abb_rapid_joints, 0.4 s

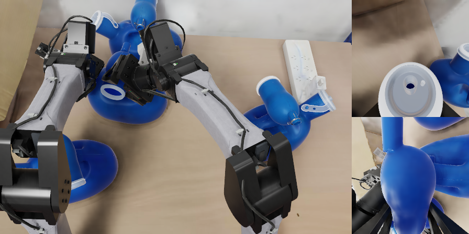R joints 29 114 99 -34 -31 55, 415 132 177, 24 72 -66, -16 -64 -75, 61. L joints -1 109 86 -36 -11 -63, 479 230 114, 50 19 -85, 81 -46 37, 51. Camera -16 14 853, 46 -3 -89, 2 -100 5
T_ROB_R: MoveAbsJ [28.9,114.1,98.8,-34.3,-30.6,55.4], vmax, fine, tool0;
T_ROB_R: g_MoveTo 60.8;
T_ROB_L: MoveAbsJ [-0.6,108.8,85.9,-36.0,-10.9,-63.1], vmax, fine, tool0;
T_ROB_L: g_MoveTo 50.7;

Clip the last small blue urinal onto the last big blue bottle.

T_ROB_R: MoveAbsJ [27.0,116.4,102.0,-35.7,-31.7,53.2], vmax, fine, tool0;
T_ROB_R: g_MoveTo 20.6;
T_ROB_L: g_MoveTo 10.6;
